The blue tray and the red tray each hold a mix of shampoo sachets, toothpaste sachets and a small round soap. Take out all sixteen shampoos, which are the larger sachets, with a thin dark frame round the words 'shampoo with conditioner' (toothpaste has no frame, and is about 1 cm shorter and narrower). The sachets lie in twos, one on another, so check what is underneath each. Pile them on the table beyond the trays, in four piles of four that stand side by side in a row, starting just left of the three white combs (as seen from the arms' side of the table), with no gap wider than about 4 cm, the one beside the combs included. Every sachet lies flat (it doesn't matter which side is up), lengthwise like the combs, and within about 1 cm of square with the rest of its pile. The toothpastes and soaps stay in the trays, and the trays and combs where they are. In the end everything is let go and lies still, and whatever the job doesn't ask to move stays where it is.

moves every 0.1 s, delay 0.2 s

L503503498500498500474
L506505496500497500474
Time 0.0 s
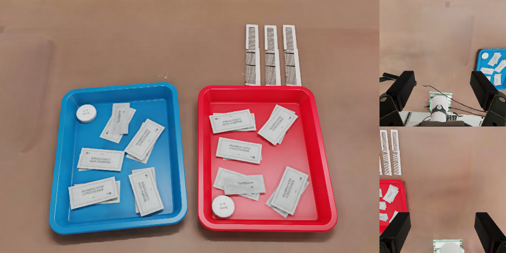C559 R619568388501600497600499498082e629510274 L369563390498600498600502505083e369510274

L515512491500492500475
L524518487501489500490
L535526480502484500500
L542531472502481500500
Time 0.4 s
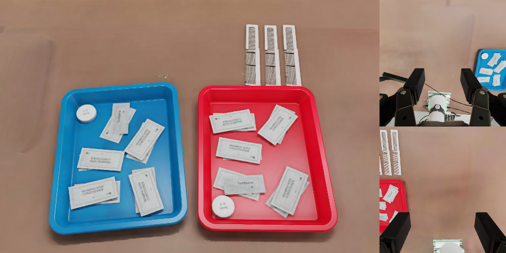C559 R619568388501600497600499498082e629510274 L370566389498600497600503508057e369510274

L549537464502477500500
L552541459502474500500
L556546455503471500500
L558551453503469500500
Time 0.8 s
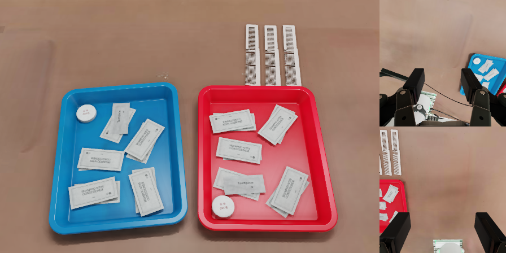C559 R619568388501600497600499498082e629510274 L381574386497600497597503524057e371509270

L560555452503468500500
L560558451503467500500
L560560452503466500500
L560562452503465500500
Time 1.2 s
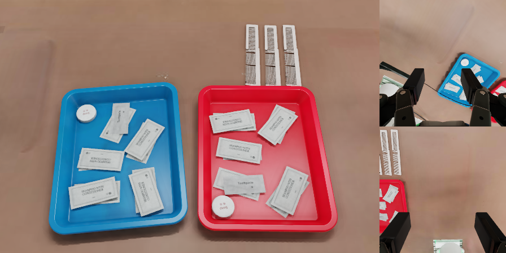C559 R619568388501600497600499498082e629510274 L402592373497600497583504555057e374508261

L559562454503466500500
L557563456503467499500
L554562459503468499500
L552563463502469499500
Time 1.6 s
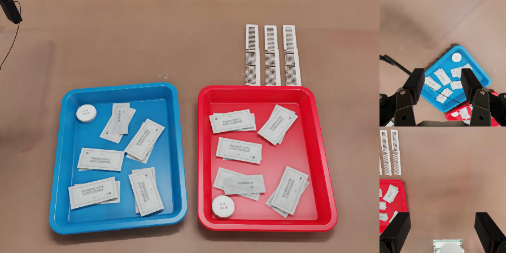C559 R619568388501600497600499498082e629510274 L422613360497600498559503580057e377508257

L549563468501472499500
L547564472500474498500
L540563479500478499500
L534561484501482500500
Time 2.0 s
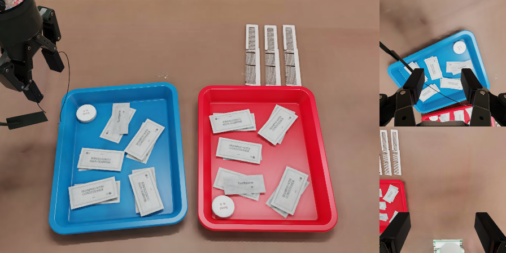C559 R619568388501600497600499498082e629510274 L438631348498600500532501595057e380508259

L525557490501487500500
L520554493500490499500
L512548497500494499500
L506544500500496499500
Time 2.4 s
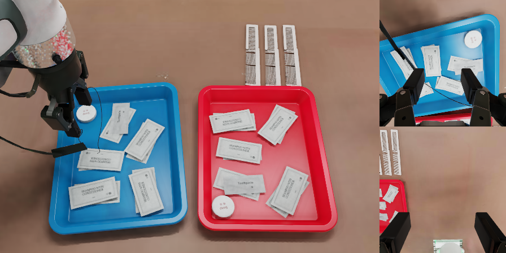C559 R619568388501600497600499498082e629510274 L447649342498600500515500599057e382511271

L502536502
L501531503
L500522503
L501515503
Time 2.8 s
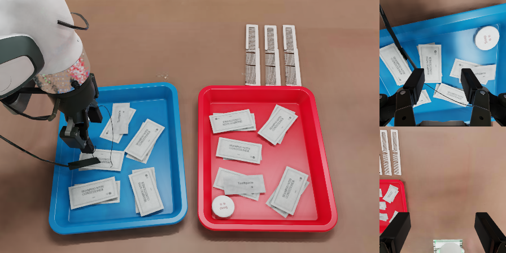C559 R619568388501600497600499498082e629510274 L449663341500600499511501599057e384515282

L502507503
L502502503
L502500504
L502499504
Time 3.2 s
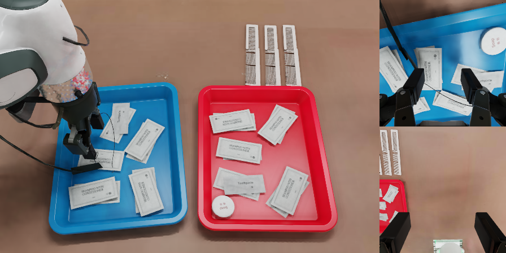C559 R619568388501600497600499498082e629510274 L449668341500600498511502599057e385517287

L501499505
L501499505
L501499504
L501499502
hold
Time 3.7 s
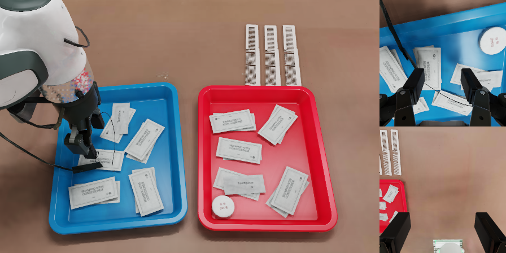C559 R619568388501600497600499498082e629510274 L449668341499600499510501599057e385517287

hold
hold
hold
L500502497
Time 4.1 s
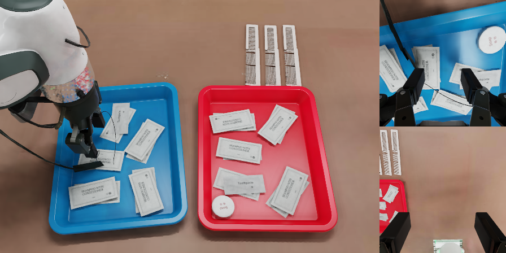C559 R619568388501600497600499498082e629510274 L450667342499600500510500599057e385517286

L500504493
L500509487
L499513482500501500500
L499517480
L498518481
L498517485
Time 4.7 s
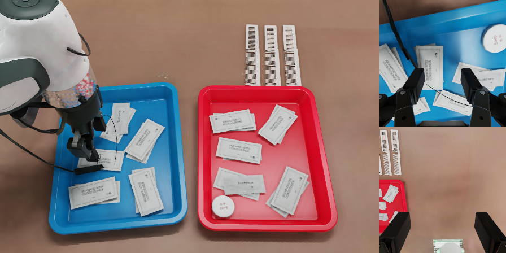C559 R619568388501600497600499498082e629510274 L450669339499600501511500599057e386517287

L497515489
L497513492
L497510494
L498508495
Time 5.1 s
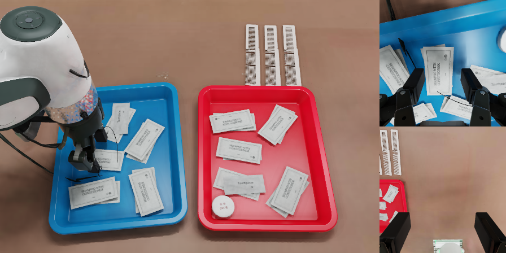C559 R619568388501600497600499498082e629510274 L450673336499600500511500599057e387518288

L498506496
L498505496
L498504497
L498504497
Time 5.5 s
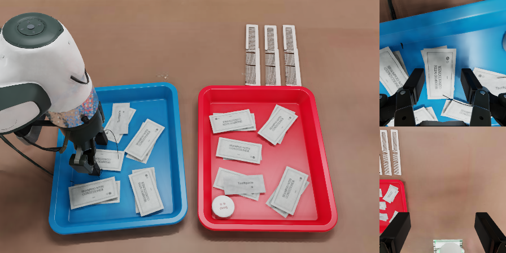C559 R619568388501600497600499498082e629510274 L450675335499600500511500599057e388519289

L498504497
L499505497
L499505496
L499505496
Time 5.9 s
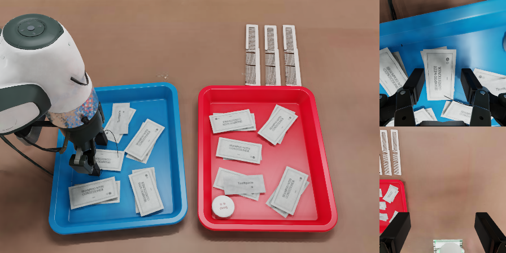C559 R619568388501600497600499498082e629510274 L450676335499600500511500599057e388519290

L499505497
L499504497
L499504497
L499504497
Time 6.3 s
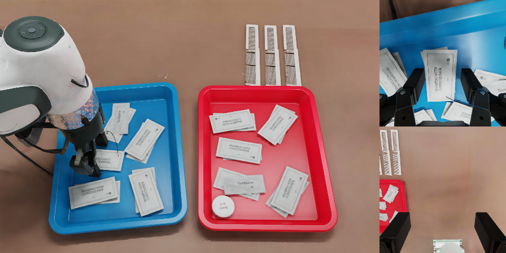C559 R619568388501600497600499498082e629510274 L450676335499600500511500599057e389520290

L499504497
L499505497
L499506497
L499506497
L499505497
L499505497
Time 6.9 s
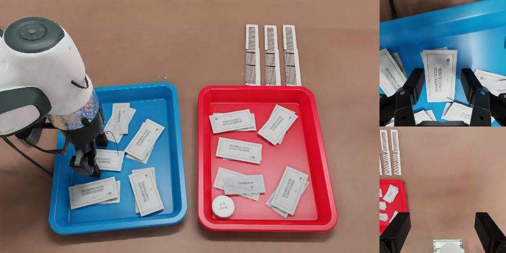C559 R619568388501600497600499498082e629510274 L450677335499600501511499599057e389520290

L499505497
L499505497
L499505497
L499505497
L499505497
L499505497
L499505497
L499505497
L499505497
L499505497
L499503497
L499500497
L499498497
L499497497
L499497497
L499497497
L499497497
L499497497
L499497497
L499497497
L499497497
L499497497
L499497497
L499497497
L499497497
L499497497
L499497497
L499497497
L499497497
L499497497
L499497497
L499496497
L499495497
L499495497
L499495497
L499495497
L499495497
L499495497
L499495497
L499495497
L498495497
L497495498
L496495500
L495496501
L496497500
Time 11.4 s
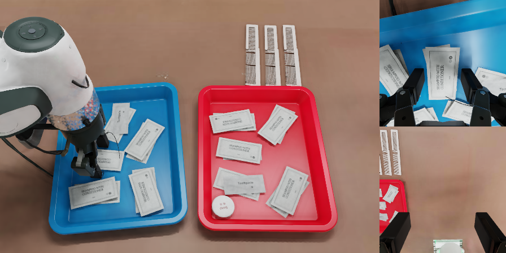C559 R619568388501600497600499498082e629510274 L451676334500600500510500599057e388520290

L498499500
L500500499
hold
hold
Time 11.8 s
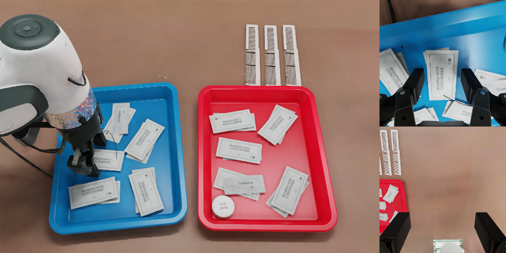C559 R619568388501600497600499498082e629510274 L449675334499600500511500599057e388519289

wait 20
L500502501
L500502501
L500502500
hold
hold
hold
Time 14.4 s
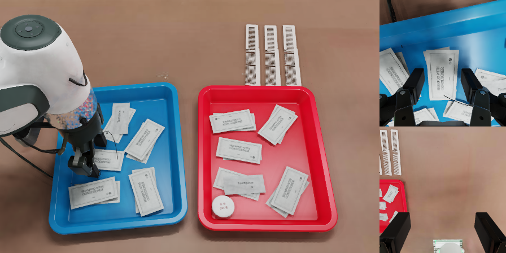C559 R619568388501600497600499498082e629510274 L450676334499600500511500599057e388519289

hold
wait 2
L500500501501500500480
L500500501501500500480
L500500501501500500480
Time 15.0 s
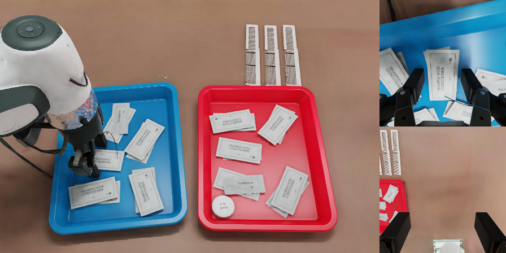C559 R619568388501600497600499498082e629510274 L450676334499600500511500599057e388519289

L500500501501500500491
L500500501500500500491
L500500501500500500491
hold
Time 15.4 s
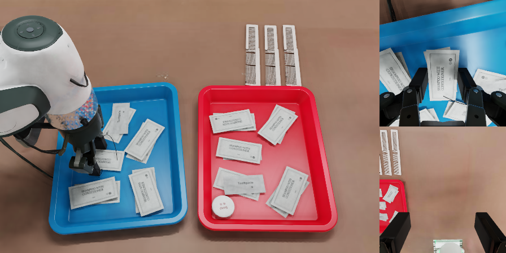C559 R619568388501600497600499498082e629510274 L450676334499600500511500599046e388519289

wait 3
R497503499502499501475 L499495500
R493506497503497501475 L499490500
R484513493503493501475 L500481501500501500490
R475519487503489501490 L499472501
R464527479502485501500 L503466510500509500490
